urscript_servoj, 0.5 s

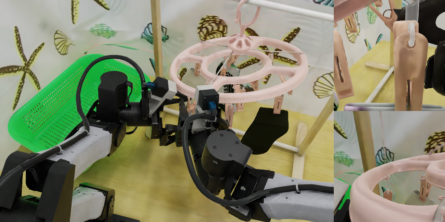R joints 74 69 32 39 50 -1, 218 60 275, 91 40 4, 41 -91 -3, 41. L joints -1 58 21 24 71 16, 237 68 208, 31 -95 -8, -95 -31 -4, 89. Camera -222 12 780, 62 14 -77, 24 -97 1
servoj([1.2843, 1.1960, 0.5596, 0.6887, 0.8781, -0.0097]) # right
rq_move(142) # right
servoj([-0.0127, 1.0153, 0.3615, 0.4127, 1.2397, 0.2722]) # left
rq_move(7) # left

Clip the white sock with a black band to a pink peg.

servoj([1.5673, 1.0829, 0.4725, 0.6792, 1.1917, -0.0469]) # right
servoj([0.1612, 0.6429, 0.3080, 0.1134, 1.1774, 0.2255]) # left
rq_move(1) # left
